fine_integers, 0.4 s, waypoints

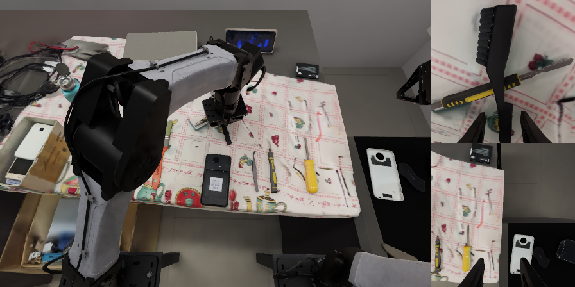R 319 -365 221, 41 1 -91, 0 -100 -1, 41. L 379 -10 15, 9 7 -99, 29 -96 -4, 41. Camera 56 -3 551, 43 2 -90, 2 -100 -1
31885,-36534,22104,-30636,54,-6566,4146,37879,-960,1457,-30528,-4444,-1525,4053

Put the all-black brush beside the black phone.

31885,-36531,22107,-30635,42,-6569,4208,37883,-955,1458,-30525,-4444,-1529,0
